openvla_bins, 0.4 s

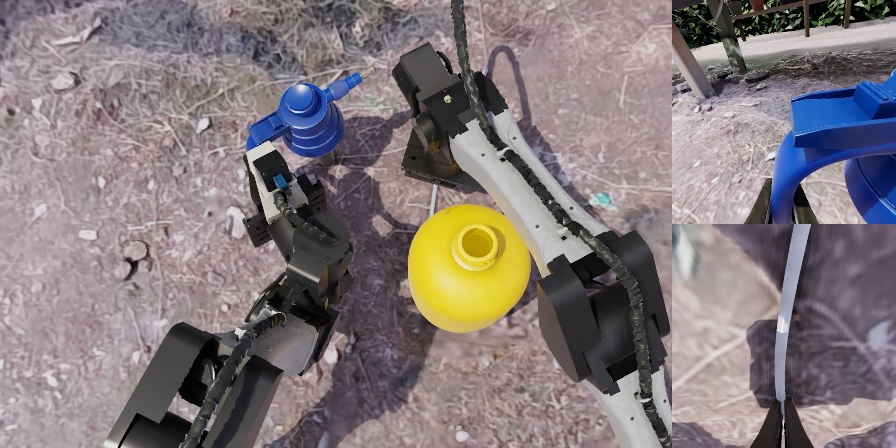R 141 -68 941, 4 21 98, 95 28 -10, 4. L -98 -76 836, -49 -79 37, 87 -47 16, 14. Camera 929, -11 -20 -97

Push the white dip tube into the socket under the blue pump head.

132 108 99 136 120 134 0 129 120 95 130 130 131 0
